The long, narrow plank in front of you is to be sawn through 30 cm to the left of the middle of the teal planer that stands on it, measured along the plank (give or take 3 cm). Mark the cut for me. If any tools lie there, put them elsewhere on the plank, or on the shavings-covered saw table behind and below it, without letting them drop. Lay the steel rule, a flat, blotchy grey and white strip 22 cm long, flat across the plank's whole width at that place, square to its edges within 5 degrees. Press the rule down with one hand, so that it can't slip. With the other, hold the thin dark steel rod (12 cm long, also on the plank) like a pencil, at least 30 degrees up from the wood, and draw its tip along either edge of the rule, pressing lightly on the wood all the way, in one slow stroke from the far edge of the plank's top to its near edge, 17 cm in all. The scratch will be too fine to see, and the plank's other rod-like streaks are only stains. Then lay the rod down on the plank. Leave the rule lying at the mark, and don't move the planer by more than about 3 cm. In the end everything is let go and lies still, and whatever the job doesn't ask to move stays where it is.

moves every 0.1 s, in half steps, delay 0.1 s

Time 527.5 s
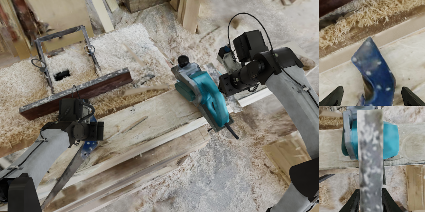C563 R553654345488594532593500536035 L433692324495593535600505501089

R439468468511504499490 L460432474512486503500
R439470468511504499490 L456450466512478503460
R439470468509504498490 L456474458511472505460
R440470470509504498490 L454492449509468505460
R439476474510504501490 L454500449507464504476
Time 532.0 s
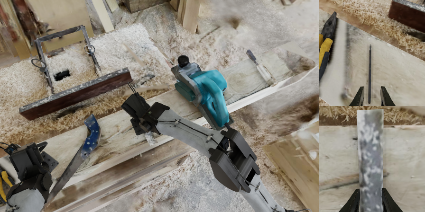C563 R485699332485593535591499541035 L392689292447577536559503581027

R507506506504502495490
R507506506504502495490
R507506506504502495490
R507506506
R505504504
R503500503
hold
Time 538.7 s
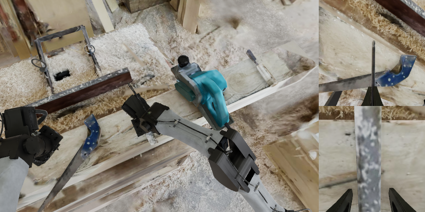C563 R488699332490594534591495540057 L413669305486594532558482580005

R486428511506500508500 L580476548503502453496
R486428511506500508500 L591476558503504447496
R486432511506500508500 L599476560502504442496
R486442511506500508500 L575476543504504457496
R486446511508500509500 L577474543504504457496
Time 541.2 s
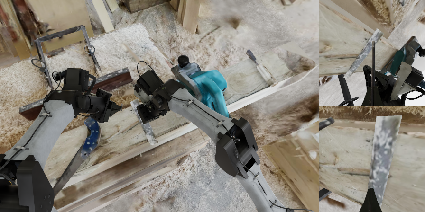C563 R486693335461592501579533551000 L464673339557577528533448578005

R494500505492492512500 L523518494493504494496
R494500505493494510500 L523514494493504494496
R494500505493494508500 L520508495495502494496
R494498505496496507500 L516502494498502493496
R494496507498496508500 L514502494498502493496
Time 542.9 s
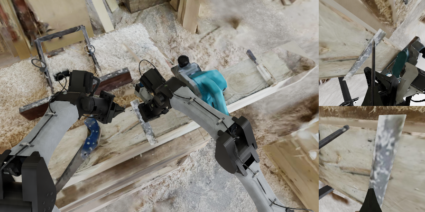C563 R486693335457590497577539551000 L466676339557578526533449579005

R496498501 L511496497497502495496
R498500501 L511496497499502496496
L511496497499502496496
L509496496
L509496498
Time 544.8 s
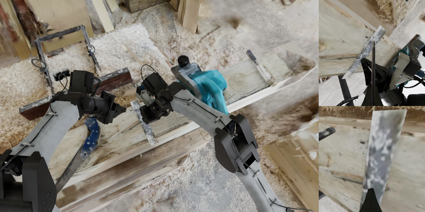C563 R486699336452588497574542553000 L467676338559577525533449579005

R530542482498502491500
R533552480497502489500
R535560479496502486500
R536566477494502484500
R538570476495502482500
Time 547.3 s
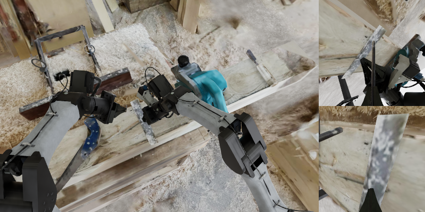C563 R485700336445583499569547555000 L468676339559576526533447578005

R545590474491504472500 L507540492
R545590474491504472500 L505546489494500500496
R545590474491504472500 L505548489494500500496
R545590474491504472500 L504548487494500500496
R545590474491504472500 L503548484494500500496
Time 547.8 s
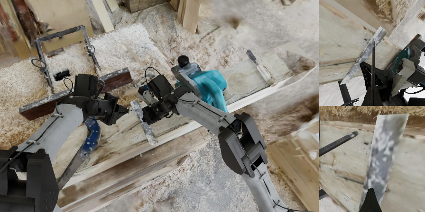C563 R485700336445583499569547555000 L469681339560575527533446578005

R545590474491504472500 L499546481494498500496
R545590474491504472500 L495546480494498500496
R545590474491504472500 L495538480493500502496
R545590474491504472500 L493536481493500502496
R545590474491504472500 L490542476491498504496
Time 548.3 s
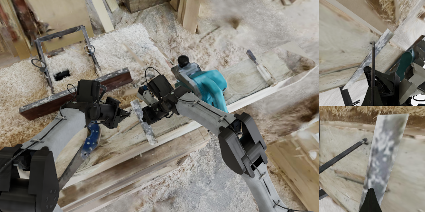C563 R485700336445583499569547555000 L470685338561574528532445577005

R545590474491504472500 L491546474491498504496
R545590474491504472500 L492542477488498505496
R545590474491504472500 L492540477486498506496
R545590474491504472500 L495538480486498506496
R545592474491504472500 L497538480486498506496
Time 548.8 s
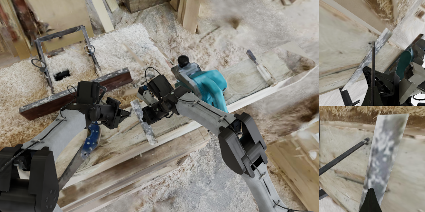C563 R485700336445583499569547555000 L470685338562573529532443575005

R545592474491504472500 L499536483486498506496
R545592474491504472500 L501536484486498506496
R545592474491504472500 L502536486488498507496
R545592474491504472500 L502534486488498507496
R545592474491504472500 L500534485486498506496
R545592474491504472500 L500534485486498506496
R545592474491504472500 L500532487488498505496
R545590474491504472500 L500532487488498505496
R545592474491504472500 L500532487486498504496
R545590474491504472500 L500532487486498504496
R545590474491504472500 L499530489488498505496
R545590474491504472500 L499530489488498505496
R545590474491504472500 L499530489488498505496
R545590474491504472500 L499528489488498505496
R545592474491504472500 L499528489488498505496
R545592474491504472500 L499528489488498505496
R545590474491504472500 L499528489488498505496
R545592474491504472500 L498528491488496505496
R545590474491504472500 L498526491488496505496
R545590474492504471500 L498526491488498505496
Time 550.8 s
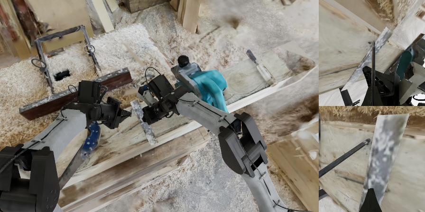C563 R485700336444583499569547555000 L471685338562573529532443576005

R545590474492504471500 L498526491488498505496
R545590474491504472500 L498526491488498505496
R545590474491504472500 L498526491490498505496
R545590474492504471500 L498526491490498505496
R545592474492504471500 L498526491490498505496
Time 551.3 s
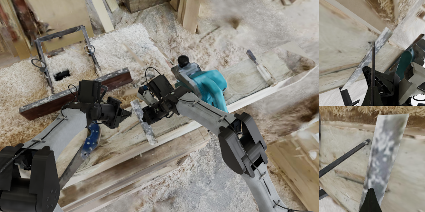C563 R485700336444583499569547555000 L471685338562574528532444576005

R545592474491504472500 L498526491490498505496
R545590474491504472500 L498524491490498505496
R545592474492504471500 L498524491490498505496
R545592474492504471500 L498524493491498504496
R545592474492504471500 L498522493491498504496
R545592474492504471500 L498522493491498504496
R545592474492504471500 L498522493491498504496
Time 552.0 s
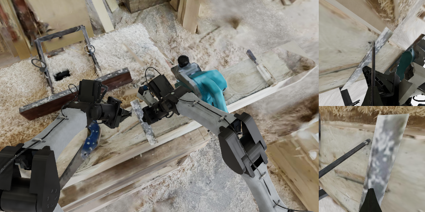C563 R485700336444583499569547555000 L471685339561574528533445577005

R545590474491504472500 L498520493491498504496
R545592474491504472500 L498520493493498504496
R545592474492504471500 L498520493493498504496
R545592474492504471500 L498520493493498504496
R545592474492504471500 L497520497493498504496
R545592474492504471500 L496520501493498504496
R545592474492504471500 L496520505493498504496
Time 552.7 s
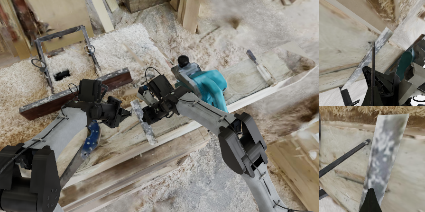C563 R485700336444583499569547555000 L471685339561575527533445577005

R545592474492504471500 L496520507493498504496
R545592474492504471500 L495520511493498504496
R545592474492504471500 L493520510494498505496
R545592474492504471500 L491522508495498503496
R545592474492506471500 L492522506
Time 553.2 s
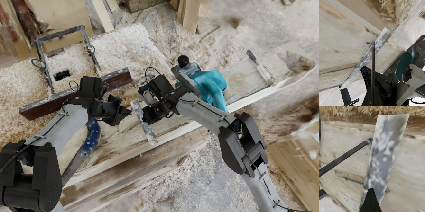C563 R485700336444583499569547555000 L471685340561575525533447578005

R547592474492506471500 L492522506
R547592474492506471500 L492522506
R547592474492506471500 L492520506
R547592474490504470500 L492520506
R547592474490504470500 L492520506
R545592474492504471500 L492520506
R545592475491504472500 L491520508
R545592474490504470500 L492520506
R546592472490504470500 L492520506
R545592474492504471500 L492520506
R545592474491504472500 L490520514
R546592472490504470500 L486518519
R546594472490504470500 L484518518
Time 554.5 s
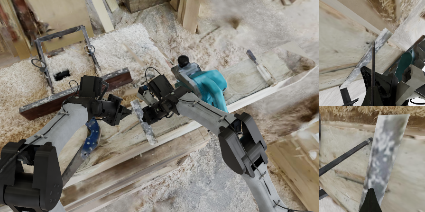C563 R485700336444583499569547555000 L471685341561575525532448579005

R546592472490504470500 L485514516
R546594472490504470500 L491514504
R546594472490504470500 L495514494
R546596472489504472500 L498516487
R546596472490504470500 L502516478
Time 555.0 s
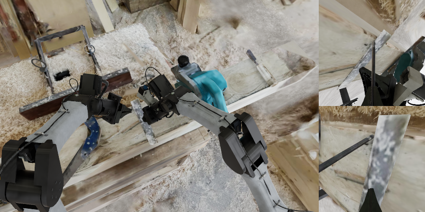C563 R485700336444583499569547555000 L471685341562575525532448579005

R546596470490504470500 L506514471
R546598470490504470500 L510512465496498505496
R548600470490504470500 L512510458494498505496
R548600470490504470500 L515514454493498502496
R548600470490504470500 L513514454493498502496
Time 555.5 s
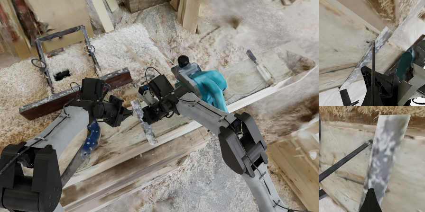C563 R485700336444583499569547555000 L473685338560575527533446577005

R546600470490504470500 L513514454493498502496
R548600470490504470500 L514516452492500500496
R546600470490504470500 L514518452492500500496
R548600470490504470500 L514518452492500500496
R548600470490504470500 L517518449489500501496
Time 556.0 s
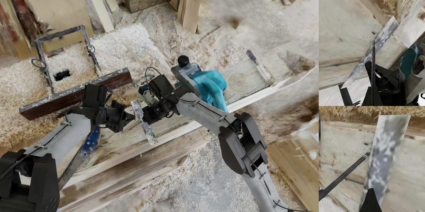C563 R485700336444583499569547555000 L475685334560575529533445576005

R546600470490504470500 L517516449489500501496
R546600470490504470500 L517518449490500499496
R548600470490504470500 L518522447488500499496
R548600470490504470500 L518522447488500499496
R548600470490504470500 L518524445488500499496
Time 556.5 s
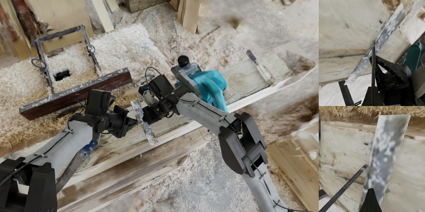C563 R485700336444583499569547555000 L477686329559575529533444576005

R548600470490504470500 L519522443488500499496
R548602470490504470500 L519522441486500498496
R548602470490504470500 L519520441486500498496
R548600470490504470500 L517524442486500498496
R548600470490504470500 L516526444486500498496
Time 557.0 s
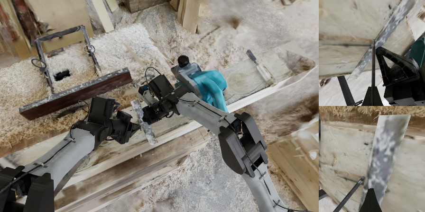C563 R485700336444583499569547555000 L481686324559575530533444576005

R546600470490504470500 L514526444486500498496
R546600470490504470500 L515522442486500498496
R548600470490504470500 L515522440486500498496
R548600470490504470500 L515520442486500498496
R546600470490504470500 L512518445485500500496
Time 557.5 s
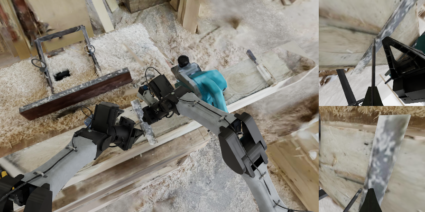C563 R485700336444583499569547555000 L484686319559575530533444576005

R546600470490504470500 L511518447487500500496
R548600470490504470500 L511518447487500500496
R548600470490504470500 L511516447489498501496
R548600470490504470500 L509516448490498499496
R548600470490504470500 L508520450490498499496
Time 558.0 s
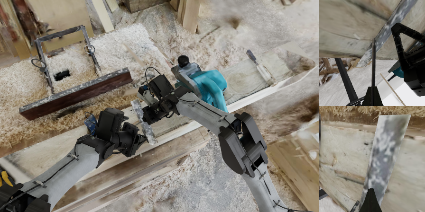C563 R485700336444583499569547555000 L487686313560575528534445576005

R548600470490504470500 L505518454490498499496
R548600470490504470500 L506518452489498501496
R546602470490504470500 L508518450489498501496
R546600470490504470500 L508520450489498501496
R548600470490504470500 L506516452489498501496
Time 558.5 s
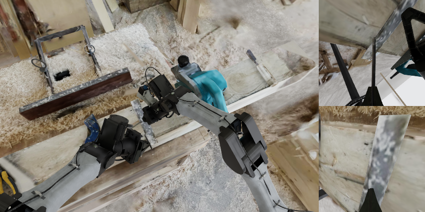C563 R485700336444583499569547555000 L490687308560575528534445576005

R548600470490504470500 L506514452489498501496
R548602470490504470500 L501502452489498501496
R548602470490504470500 L497492453491498502496
R548602470490504470500 L488458461494496500496
R548600470490504470500 L486422477
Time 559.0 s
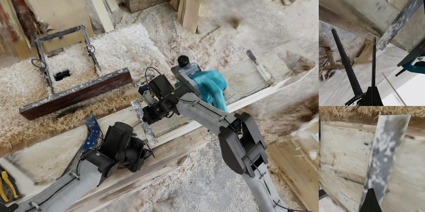C563 R485700336444583499569547555000 L491687298558579521535452581005

R548600470490504470500 L494420500510496495496
R546600470490504470500 L505438520517498492496
R546600470490504470500 L503466520512498495496
R548600470490504470500 L500482513509498496496
R548600470490506470500 L500500500500500500496
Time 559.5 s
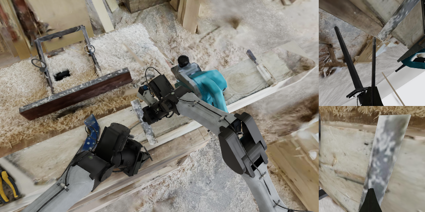C563 R485700336444583499569547555000 L490681297559578522534452581005

R548600470490504470500 L500500500
R548600470490504470500
R548600470490504470500 L499496502
R546600470490504470500 L499494504
R546600470490504470500 L499494504
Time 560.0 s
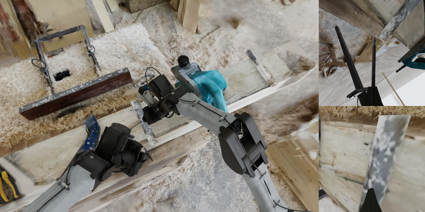C563 R485700336444583499569547556000 L490681296558578521534453581005

R548600470490506470500 L499494504
R548600470490506470500 L499494504
R548600470490506470500 L499494504
R548598470490506470500 L499494504
R548598470488506469500 L499494504
R548598470488506469500 L499494504
R546598470490506470500 L499494504
R546598470490504470500 L501494502
R548598470488506469500 L501494502
R548598472488506469500 L501494502
R546598472490506470500 L501494504
R546596472490504470500 L499494504
R546596470488506469500 L501494504
R546596472490506470500 L501494502
R546596472490506470500 L501494502
R548596472488506469500 L501494502
R548596472488506469500 L501494502
R548596472490506470500 L501494502
R546596472490504470500 L501494504
R546596470488504469500 L501494504
R546596472490506470500 L501494504
R546596472490504470500 L501494502
R546596472488506469500 L501494502
R541570474490506470500 L490470514507504506496
R533544480490506470500 L479446523511508512496
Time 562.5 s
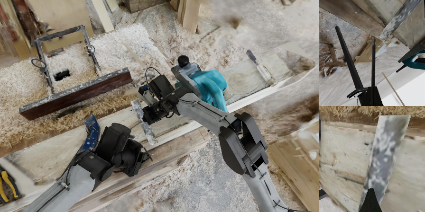C563 R485700336444583499569547556000 L489681295557580519535455582005

R525518486491506472500 L472450540521514521496
R514494496494504477500 L462470551531520528496
R502468501499504483500 L457496548533524537496
R492444506503502490500 L456514543529526544496
R491426504506502495500 L457522542528526548496
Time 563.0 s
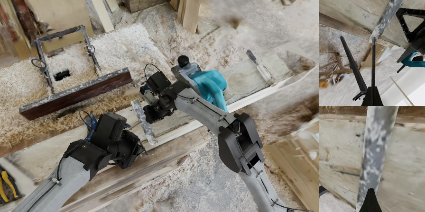C563 R489695336455589495575541551000 L484674302548585523551452572005

R494422498 L457522542530526548496
R517434486 L455520541530524548496
R531438480 L455520539527524550496
R551438473 L456520537527524550496
R565420469 L456520537527526550496
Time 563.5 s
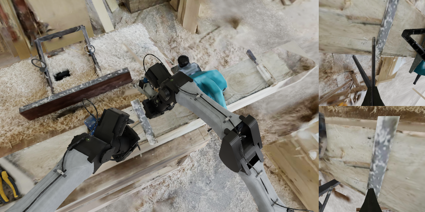C563 R491687334456590493576541551000 L478676308529590532571457556005

R574410474508500500500 L458518538527526550496
R580414475508502502500 L460518536527526551496
R579426471 L461520534527526551496
R577434466 L459522534526526553496
R551450473 L454528530524526555496
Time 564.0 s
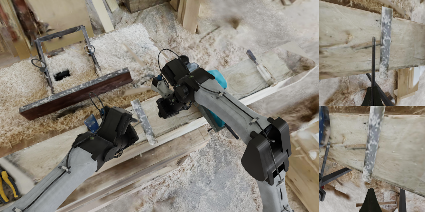C563 R505676331456590496577540551000 L473676316513588546587468537005

R530462477 L450540523519524556496
R514474479 L446548522517524557496
R512480479 L444550521517524557496
R512478479 L451544511509518546496
R512478481 L458550500501512538496
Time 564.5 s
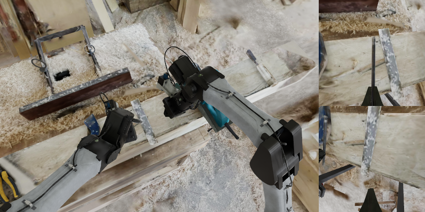C563 R507674330456590497576540552000 L468680322499581559597487520005

R512478481 L465550498500506527496
R512476481 L468554497500504523496
R512476481 L469552493498502522496
R512476481 L471546494496502520496
R512476481 L473542494497500518496
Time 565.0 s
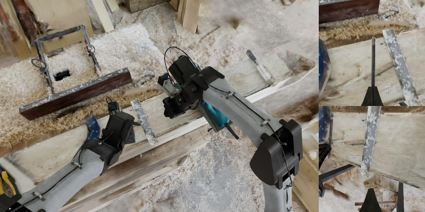C563 R507674330456590497576540552000 L466684324495578562599495515005

R510476480 L473542494497500516496
R508476486 L473544494497500516496
R505480491 L472542490496500515496
R504490493 L474536488496498515496
R504496493 L476528489496498513496
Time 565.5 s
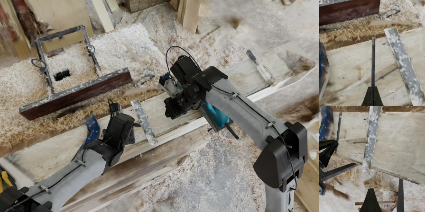C563 R508672329455589497576540552000 L465688325494578563599497514005

R504496493 L478526489497498512496
R504496493 L478526489497498512496
R504494493 L478526489497498512496
R504494493 L479524488495498511496
R502494492 L479524488495498511496
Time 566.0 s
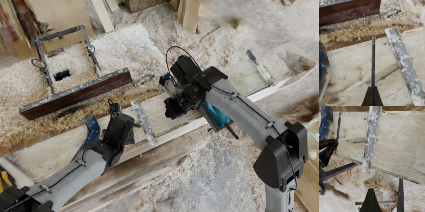C563 R508672329456589497576540552000 L465688325493577563599498513005

R502494492 L479524488495498509496
R504494493 L479524488495498509496
R504494493 L479526488495498509496
R502494492 L481524488495498509496
R502494494 L481524488495498509496
R502492494 L482524489495498509496
R502492494 L482524489495498509496
R502492494 L482524489495498509496
R502492494 L482524489495498509496
R502492494 L481524488495498509496
R502492494 L482520491497498510496
R502492494 L487512494498498506496
R502492494 L490506497
R501494496 L492506498
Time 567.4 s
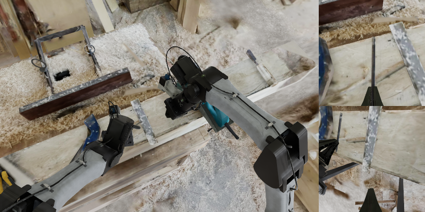C563 R508671328456589497576540552000 L463690324491578562599501514005

R501496496 L492508498
L492506498
L492506498
L492506498
L492514498
L491518495
L492522493
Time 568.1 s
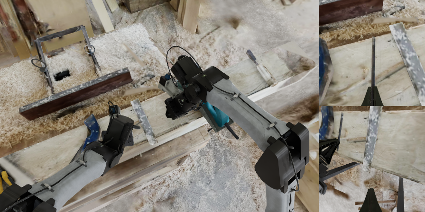C563 R508671328455589497576540552000 L463691324491578562599500514005

L492522493
L493522496
L493522496
L493522494
L493522494
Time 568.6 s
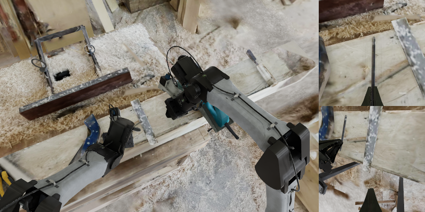C563 R508671328455589497576540552000 L463694323491578562599501514005

L493520494
L493522494
L493522494
L493522494
L493522494
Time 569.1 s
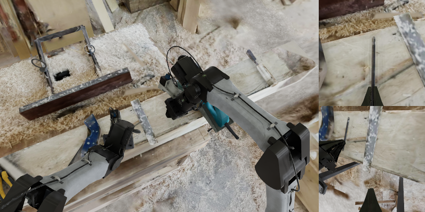C563 R508671328455589497576540552000 L463697323491578562599501514005

L493520494
L493522494
L500500500500500500496
L500500500
hold
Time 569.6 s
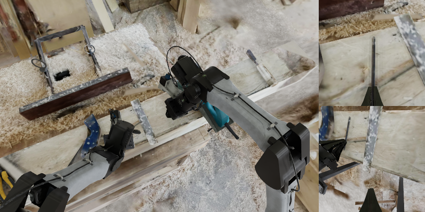C563 R508671328455589497576540552000 L463698323491577564599500514005

hold
L500500500500500500524
L500500500500500500524
L500500500500500500516
hold
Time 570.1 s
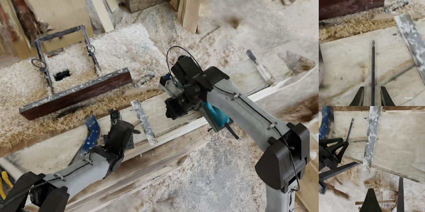C563 R508671328455589497576540552000 L463698323491577563599500514027

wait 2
L500482500
L500462500
L504438507
L510416517510500495500
L509394513514500494500
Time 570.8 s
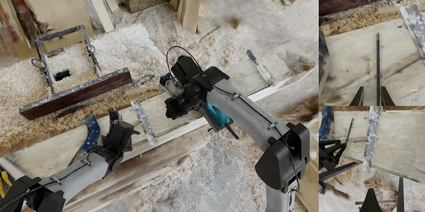C563 R508671328455589497576540552000 L461695321488580559599504514027

L504384499512500493500
L497386474512500493500
L493392460515500492500
L489404445514500494500
L488416434512500495500
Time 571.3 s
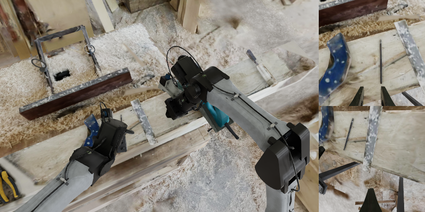C563 R508671328455589497576540552000 L458677313490579561599503514027

L493450452507498496500
L496476478507498496500
L500498492
L500502492
L502498494
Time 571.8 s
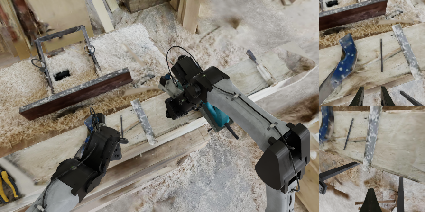C563 R508671328455589497576540552000 L457671308490577563599501514027

L502498494
L502498494
L502498494
L503496497
L503496497
L503496497
L503496497
L501496496
L501496496
L501496498
L502496499
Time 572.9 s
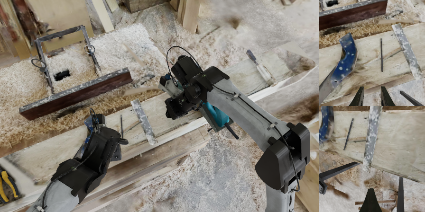C563 R508671328455589497576540552000 L457671307490577563599501514027

L502496499
L502496499
L502496499
L502496499
L501496498
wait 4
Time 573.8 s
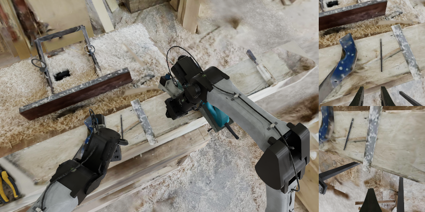C563 R508671328455589497576540552000 L457670307491577564599500514027

hold
hold
hold
hold
hold
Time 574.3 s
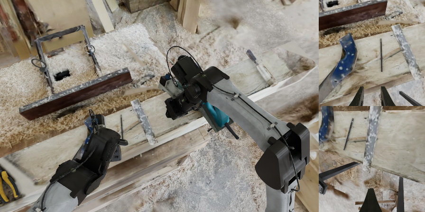C563 R508671328455589497576540552000 L457670307491577564599500514027

hold
hold
hold
hold
hold
